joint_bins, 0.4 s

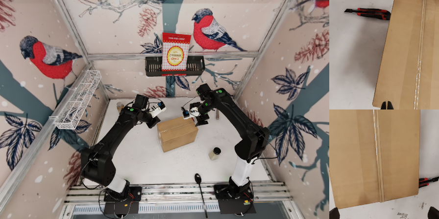R joints 23 108 113 -79 -13 -83, 360 -112 217, 14 31 -94, 94 26 23, 92. L joints -20 89 82 -49 25 32, 343 105 221, 32 -57 -76, -87 -50 1, 0. Camera -118 70 874, 64 0 -77, -2 -100 -1

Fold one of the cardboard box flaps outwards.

131 138 142 119 130 125 255 128 128 128 128 128 128 0
